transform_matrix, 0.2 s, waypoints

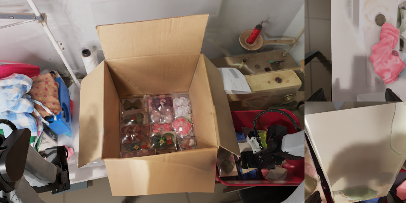R 230 -372 57, 0 11 -99, 0 -99 -11, 83. L 185 405 81, 18 38 -91, 94 21 28, 75. Camera 57 29 965, 46 1 -89, 0 -100 -1
right matrix: 1.000 0.004 0.004 0.230 0.003 -0.994 0.110 -0.372 0.005 -0.110 -0.994 0.057; gripper: 0.083
left matrix: -0.297 0.938 0.181 0.185 0.900 0.211 0.382 0.405 0.320 0.277 -0.906 0.081; gripper: 0.075

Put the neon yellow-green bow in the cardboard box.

right matrix: 0.999 0.019 0.031 0.234 0.018 -0.999 0.040 -0.374 0.032 -0.039 -0.999 0.097
left gripper: 0.076
